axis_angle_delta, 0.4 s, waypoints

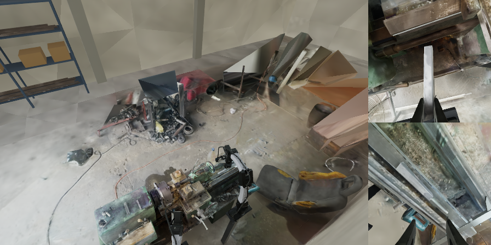R 346 -413 315, 12 -2 -99, 75 -65 11, 38. L 157 246 286, 43 -7 -90, -30 -95 -7, 11. Camera -287 427 1765, 63 -38 -68, -51 -86 0

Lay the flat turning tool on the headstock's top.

right position: 0.9 -0.6 -1.7; rotation: -0.29 0.27 0.92 10.3; gripper: 3.7
left position: 1.9 3.9 16.1; rotation: -0.37 -0.88 0.30 10.4; gripper: 0.0
